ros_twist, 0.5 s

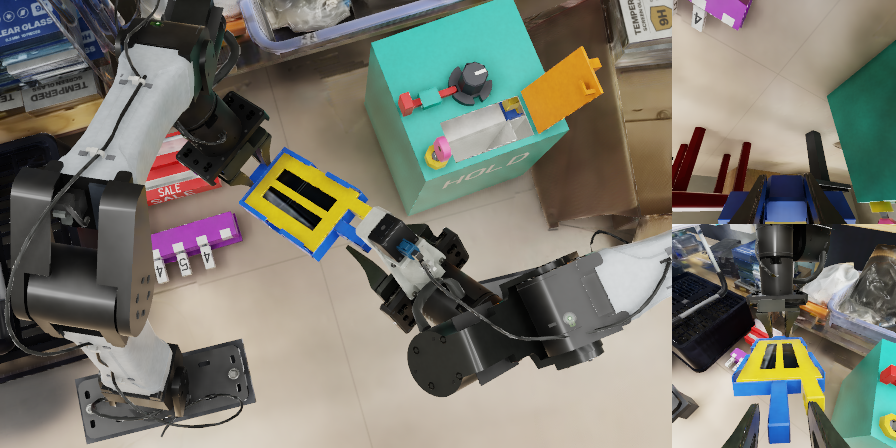R 100 -24 366, 73 53 -44, 60 -80 2, 36. L 230 80 244, -35 -31 -88, 62 -79 2, 28. Camera -8 36 1157, 16 -4 -99, -23 -97 0

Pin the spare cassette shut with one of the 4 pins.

right_twist: {linear: {x: 0.000, y: -0.001, z: 0.000}, angular: {x: 0.02, y: 0.00, z: 0.00}}
right_gripper: {position: 0.036}
left_twist: {linear: {x: 0.000, y: 0.000, z: 0.000}, angular: {x: 0.00, y: 0.00, z: 0.00}}
left_gripper: {position: 0.000}
